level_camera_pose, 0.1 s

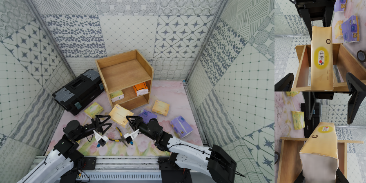R -52 659 312, -83 10 55, -8 -99 6, 38. L -168 647 294, 86 10 50, -10 99 -4, 90. Camera 881, 0 78 63, 100 0 0
R487665328417510555492401506038 L458662324586510550490599496090

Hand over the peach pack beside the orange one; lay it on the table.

R487663328417509555492400505000 L459662324586512549489599495091
